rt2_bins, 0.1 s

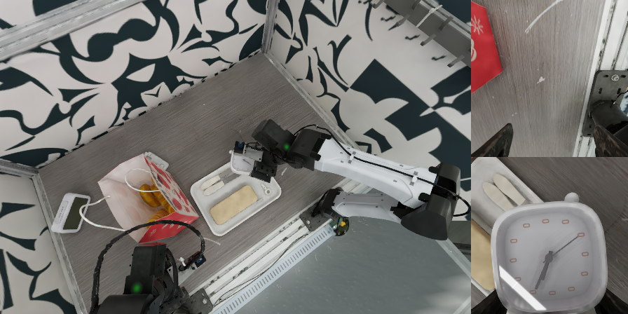R 268 -162 119, 29 28 -91, 68 -73 -1, 86. L 126 225 134, 0 0 -100, -100 0 0, 81. Camera 149 -1 750, 26 -18 -95, -56 -83 0

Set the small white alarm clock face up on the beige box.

0 120 137 128 127 128 128 44 128 128 128 128 128 128 27
